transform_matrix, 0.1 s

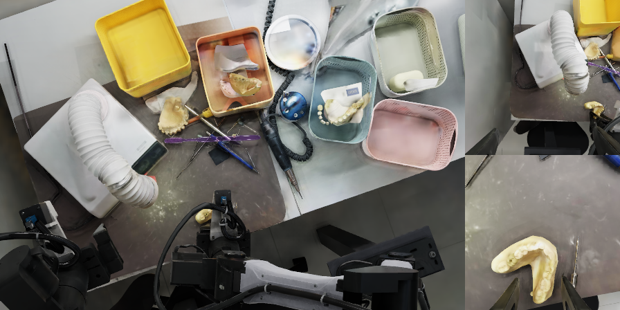R 197 71 24, 38 -3 -92, -29 -95 -9, 40. L 268 274 306, 47 -1 -88, 3 -100 2, 92. Camera 270 16 1163, 5 -2 -100, -34 -94 0
right matrix: 0.877 -0.289 0.384 0.197 -0.301 -0.953 -0.031 0.071 0.375 -0.088 -0.923 0.024; gripper: 0.040
left matrix: 0.880 0.028 0.475 0.268 0.035 -0.999 -0.008 0.274 0.474 0.023 -0.880 0.306; gripper: 0.092

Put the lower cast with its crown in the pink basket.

right matrix: 0.881 -0.290 0.374 0.196 -0.298 -0.954 -0.038 0.069 0.368 -0.078 -0.927 0.021; gripper: 0.039
left matrix: 0.880 0.028 0.475 0.268 0.035 -0.999 -0.008 0.274 0.474 0.024 -0.880 0.306
